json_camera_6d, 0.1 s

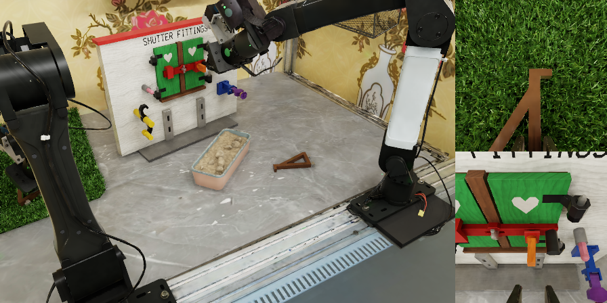R -36 -213 881, -52 8 85, 78 -35 51, 19. L -447 73 818, -55 44 71, 52 -48 71, 17. Camera 545, 0 -83 -56
{"right": {"position": [-0.036, -0.213, 0.881], "rotation": [-0.342, -0.932, -0.121, 0.785, -0.354, 0.509], "gripper": 0.019}, "left": {"position": [-0.447, 0.073, 0.818], "rotation": [-0.655, -0.755, -0.041, 0.515, -0.485, 0.707], "gripper": 0.017}}

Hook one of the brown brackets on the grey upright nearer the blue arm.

{"right": {"position": [-0.036, -0.213, 0.881], "rotation": [-0.341, -0.932, -0.121, 0.785, -0.353, 0.509], "gripper": 0.019}, "left": {"position": [-0.445, 0.076, 0.819], "rotation": [-0.654, -0.755, -0.037, 0.518, -0.484, 0.705], "gripper": 0.017}}
